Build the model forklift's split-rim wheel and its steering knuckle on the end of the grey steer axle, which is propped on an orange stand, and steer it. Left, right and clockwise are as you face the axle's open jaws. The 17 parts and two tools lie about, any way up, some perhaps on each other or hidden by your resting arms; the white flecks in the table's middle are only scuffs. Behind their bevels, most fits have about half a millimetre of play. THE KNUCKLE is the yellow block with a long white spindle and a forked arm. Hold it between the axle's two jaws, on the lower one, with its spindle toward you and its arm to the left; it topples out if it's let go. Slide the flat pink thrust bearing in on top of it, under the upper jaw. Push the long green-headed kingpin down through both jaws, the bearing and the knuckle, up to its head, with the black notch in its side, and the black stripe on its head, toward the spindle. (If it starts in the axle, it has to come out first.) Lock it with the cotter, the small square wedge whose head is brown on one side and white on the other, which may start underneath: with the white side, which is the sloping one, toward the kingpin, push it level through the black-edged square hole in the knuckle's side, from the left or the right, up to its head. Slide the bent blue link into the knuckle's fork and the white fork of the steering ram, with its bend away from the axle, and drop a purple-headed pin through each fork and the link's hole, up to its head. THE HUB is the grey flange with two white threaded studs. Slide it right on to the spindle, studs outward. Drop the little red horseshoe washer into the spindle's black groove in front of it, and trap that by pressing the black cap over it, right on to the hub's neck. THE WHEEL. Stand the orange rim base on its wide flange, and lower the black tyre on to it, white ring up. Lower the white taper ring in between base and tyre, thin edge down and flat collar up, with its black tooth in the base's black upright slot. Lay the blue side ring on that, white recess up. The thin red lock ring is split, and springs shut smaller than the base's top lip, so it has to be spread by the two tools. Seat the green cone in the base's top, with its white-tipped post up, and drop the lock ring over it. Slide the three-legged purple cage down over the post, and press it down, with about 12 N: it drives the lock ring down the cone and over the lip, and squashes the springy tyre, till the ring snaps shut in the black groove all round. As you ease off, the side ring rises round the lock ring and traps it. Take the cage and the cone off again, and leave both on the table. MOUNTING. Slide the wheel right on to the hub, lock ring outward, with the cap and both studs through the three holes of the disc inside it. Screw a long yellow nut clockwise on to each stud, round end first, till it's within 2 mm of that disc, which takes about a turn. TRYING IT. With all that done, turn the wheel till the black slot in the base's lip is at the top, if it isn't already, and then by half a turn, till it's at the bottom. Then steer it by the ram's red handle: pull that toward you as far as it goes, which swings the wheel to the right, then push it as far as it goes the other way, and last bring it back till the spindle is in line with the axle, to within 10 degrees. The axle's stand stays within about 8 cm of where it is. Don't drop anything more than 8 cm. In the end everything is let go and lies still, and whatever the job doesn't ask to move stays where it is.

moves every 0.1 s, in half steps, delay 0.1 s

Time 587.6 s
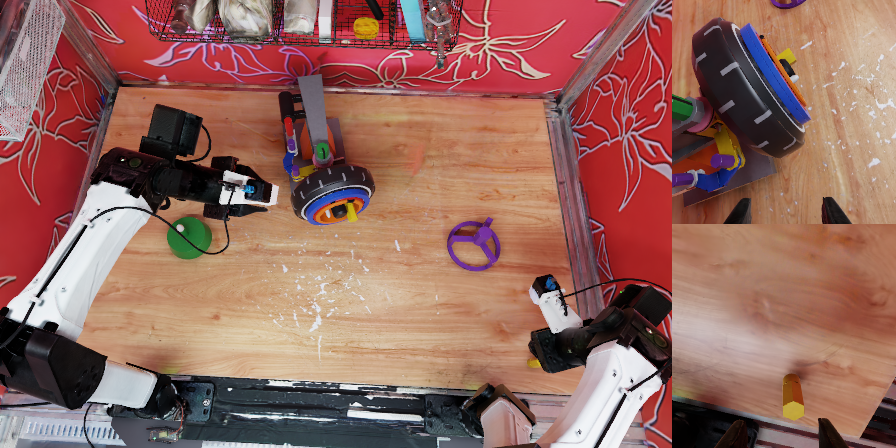C568 R595703269499599510597498526040 L471672328571569515485535408037

R504518469482492503500
R501518472484492505500
R498516474485494506500
R498516474485494506500
R495516474486494508500
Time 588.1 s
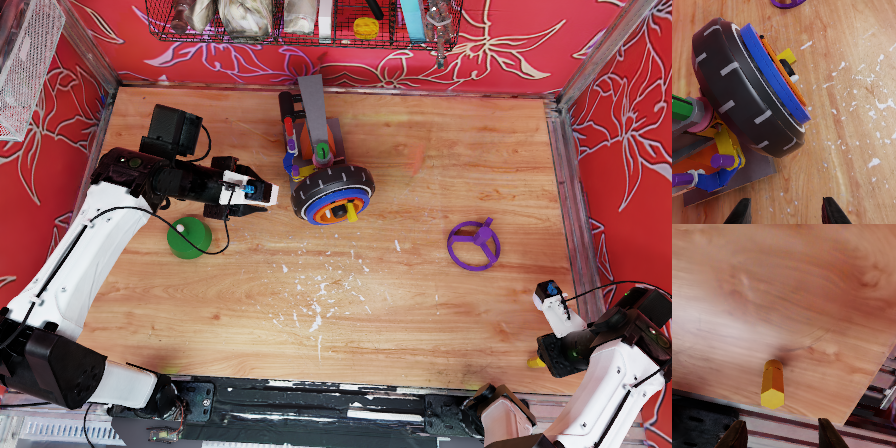C568 R600705267504600505596495529040 L471672328571569515485535408037

R493514475486496508500
R489512478490496510500
R484510482491496512500
R481508482491498512500
R479508483490498513500
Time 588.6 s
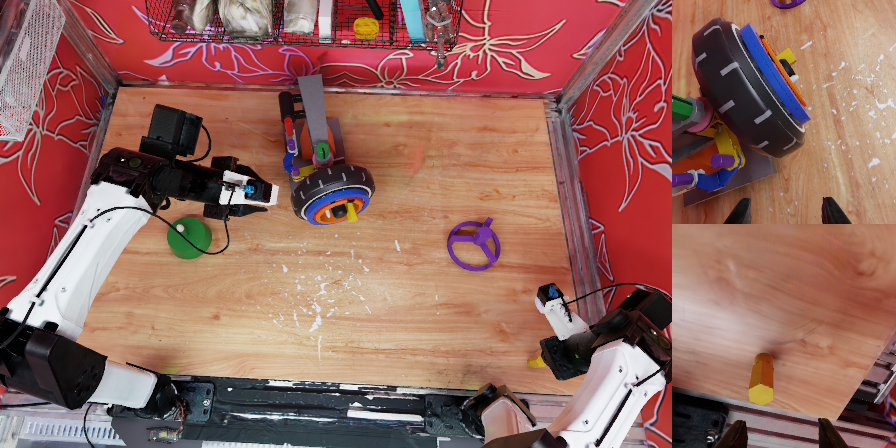C568 R602706266506600503595493530040 L471672328571569515485535408037

R479508483490498513500
R478506484492498513500
R482504486493498510500
R486502491496500508500
R492500496
